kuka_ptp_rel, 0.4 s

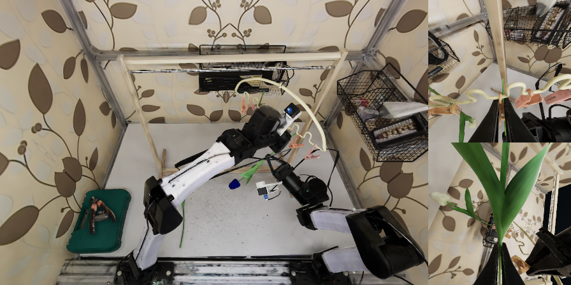R joints 18 81 17 77 -21 -112, 332 -141 248, 77 60 22, -43 23 87, 4. L joints -55 118 126 -31 -1 7, 360 -180 358, 55 -73 -40, -82 -56 -11, 10. Camera -125 53 892, 64 1 -77, 0 -100 -1

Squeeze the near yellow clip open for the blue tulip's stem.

R: PTP_REL {A1 2.80, A2 -4.80, A3 1.23, A4 -6.62, A5 2.90, A6 -0.96}
R: GRIP(1.1)
L: PTP_REL {A1 -0.04, A2 -0.38, A3 -0.80, A4 1.26, A5 -0.40, A6 0.12}
L: GRIP(8.4)
